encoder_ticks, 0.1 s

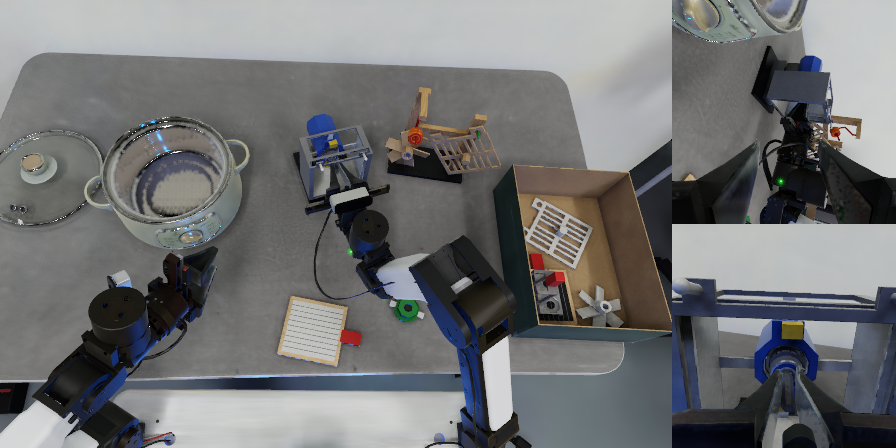R joints 33 124 55 73 15 -2, 490 -51 110, 96 29 1, 29 -96 0, 9. L joints -29 39 25 -6 0 -89, 258 154 184, 81 -46 -37, 32 -18 93, 42. Camera 15 -4 852, 42 -6 -90, -1 -100 6
2424,3464,2669,2877,2214,2030,9,1718,2491,2332,1982,2052,1031,42

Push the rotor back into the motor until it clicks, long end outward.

2422,3470,2688,2858,2212,2029,0,1718,2491,2332,1982,2052,1031,44
